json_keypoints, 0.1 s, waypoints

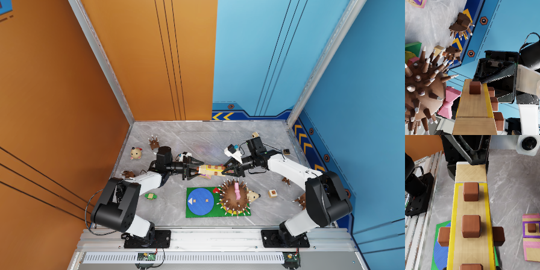R 256 -41 174, -10 91 -39, 92 -6 -38, 31. L 268 66 176, 7 -99 -15, 36 -12 92, 52. Camera -124 56 884, 65 0 -76, 0 -100 -1
{"right": {"points": [268.4, -151.0, 221.2, 232.2, -39.9, 183.8, 279.8, -42.8, 164.4]}, "left": {"points": [259.2, 184.7, 194.4, 280.6, 62.2, 209.5, 254.5, 70.6, 143.0]}}

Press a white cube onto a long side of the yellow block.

{"right": {"points": [265.9, -152.7, 223.8, 244.2, -42.0, 181.5, 262.8, -43.0, 174.2]}, "left": {"points": [259.9, 184.9, 193.8, 280.4, 62.4, 209.3, 255.0, 70.3, 143.8]}}
